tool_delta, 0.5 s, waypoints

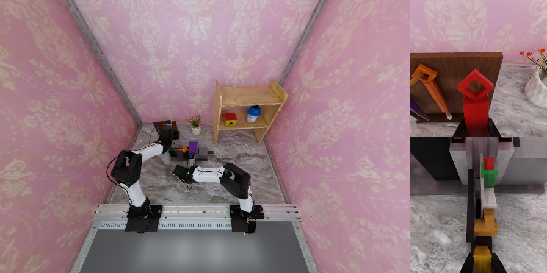R -85 832 364, -1 77 64, 100 1 1, 16. L -252 734 634, -7 42 91, 100 -1 8, 19. Camera 898, 0 79 62, 100 0 0

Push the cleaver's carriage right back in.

R500500500500500500490 L497500503500499501487
